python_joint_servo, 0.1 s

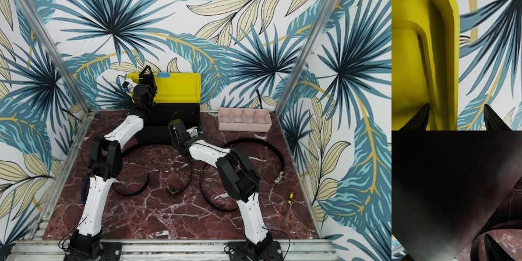R joints 38 123 88 0 16 100, 496 24 115, 78 28 -56, -53 -18 -83, 65. L joints -17 144 127 32 -19 -86, 697 144 313, 97 3 23, -23 0 97, 66. Camera -106 -59 894, 62 -2 -79, -1 -100 2
right.servo_j([0.655, 2.141, 1.540, 0.001, 0.271, 1.742])
right.gripper.move(0.065)
left.servo_j([-0.298, 2.516, 2.216, 0.563, -0.326, -1.505])
left.gripper.move(0.066)

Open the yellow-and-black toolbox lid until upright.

right.servo_j([0.655, 2.151, 1.542, -0.013, 0.266, 1.735])
right.gripper.move(0.064)
left.servo_j([-0.302, 2.522, 2.207, 0.539, -0.329, -1.497])
left.gripper.move(0.065)
